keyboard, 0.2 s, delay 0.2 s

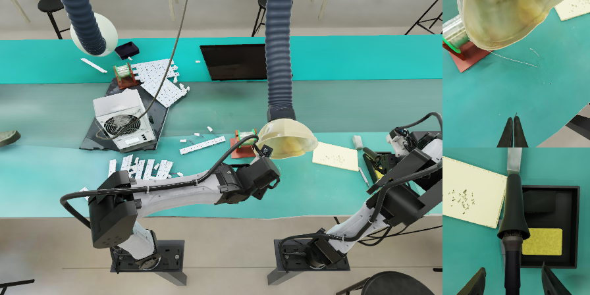R 561 741 417, -1 91 41, 100 0 2, 55. L 105 697 358, 35 75 57, 84 2 -54, 0. Camera 842, -1 83 56, 100 1 0

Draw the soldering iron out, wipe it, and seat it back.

R> x1
